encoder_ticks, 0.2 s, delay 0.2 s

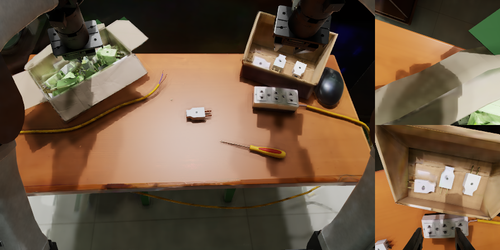R joints 0 113 100 -62 2 15, 438 -238 131, 26 -4 -97, -26 -97 -3, 39. L joints -3 125 104 -56 -8 -20, 479 227 70, 24 13 -96, 31 -95 -5, 19. Camera 28 3 564, 46 -3 -89, -4 -100 1
2045,3335,3188,1340,2069,2214,39,2015,3472,3235,1412,1957,1821,19

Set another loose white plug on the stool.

2045,3335,3188,1340,2069,2214,39,2014,3462,3239,1421,1961,1818,0
